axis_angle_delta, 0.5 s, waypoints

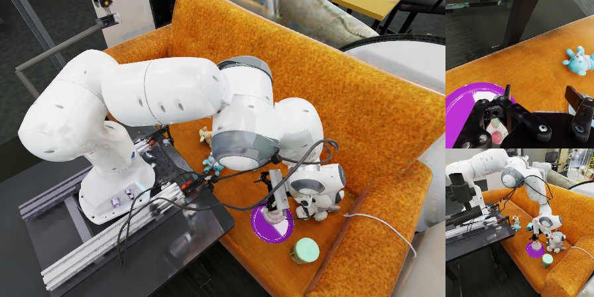R 364 -228 131, -43 52 -74, 48 82 30, 88. Camera 1 -451 1056, 35 43 -83, 78 -63 0

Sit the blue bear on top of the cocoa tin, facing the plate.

position: -0.2 12.7 -2.6; rotation: 0.04 0.30 -0.95 37.8; gripper: 8.8
